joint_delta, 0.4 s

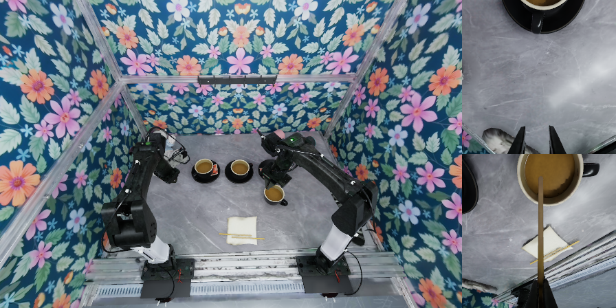R joints 32 100 101 -87 -13 81, 256 -99 201, -10 20 -97, -74 -67 -6, 5. L joints 4 90 84 -73 9 41, 317 308 173, 16 -12 -98, -61 -79 0, 21. Camera -126 67 876, 64 -2 -77, -2 -100 0

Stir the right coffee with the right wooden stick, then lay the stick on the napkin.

R570363332646571409495 L500500500500500500501
